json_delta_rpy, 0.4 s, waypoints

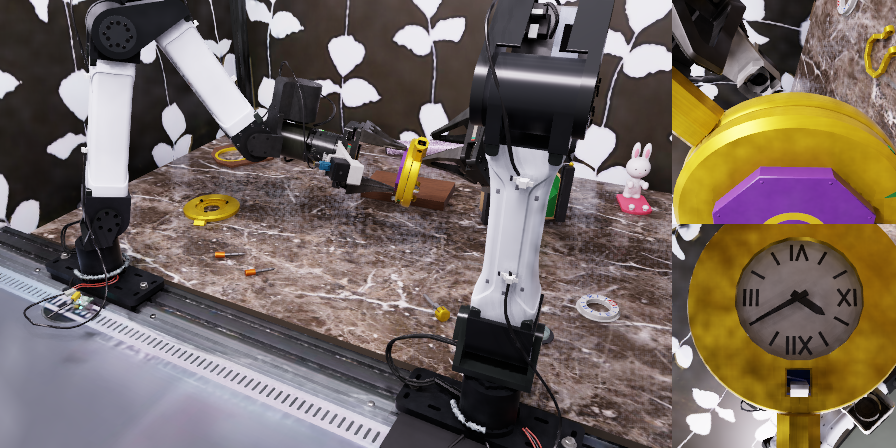R 288 -121 204, 10 96 -26, -80 -8 -59, 43. L 313 -44 147, 29 -94 -20, -22 14 -97, 66. Camera -500 -400 527, 76 44 -48, 49 -87 -1

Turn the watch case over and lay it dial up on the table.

{"right": {"position": {"x": -5.2, "y": 19.4, "z": -8.0}, "rotation": {"roll": -1.3, "pitch": -0.6, "yaw": 0.2}, "grip": 0.44}, "left": {"position": {"x": -0.2, "y": 0.2, "z": -1.1}, "rotation": {"roll": 0.2, "pitch": 0.2, "yaw": 0.0}, "grip": 0.55}}
